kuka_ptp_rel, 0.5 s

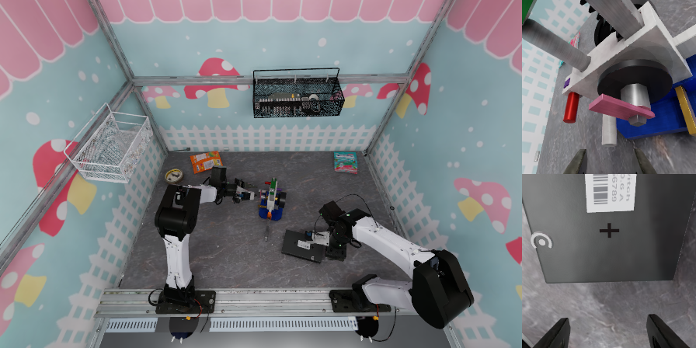R joints 25 72 42 -59 0 -49, 164 -229 48, 0 -1 -100, 96 -27 0, 62. L joints -12 120 68 9 60 88, 426 71 72, 19 -92 -35, -70 13 -70, 36. Camera -125 46 876, 63 -1 -78, -1 -100 0

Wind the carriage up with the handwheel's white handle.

R: PTP_REL {A1 0.34, A2 -0.16, A3 -0.08, A4 -0.11, A5 0.02, A6 0.34}
R: GRIP(61.8)
L: PTP_REL {A1 -0.99, A2 1.07, A3 0.54, A4 1.54, A5 -0.64, A6 -1.21}
L: GRIP(36.0)
